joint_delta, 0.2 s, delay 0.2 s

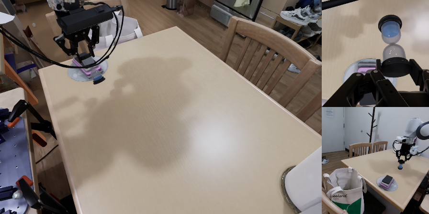R joints 33 -4 -13 -148 4 144 -87, 406 157 160, -3 4 -100, -97 -25 2, 46. Camera 372 -423 533, 31 55 -78, 87 -49 -1

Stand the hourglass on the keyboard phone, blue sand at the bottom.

R533527508544659496426460
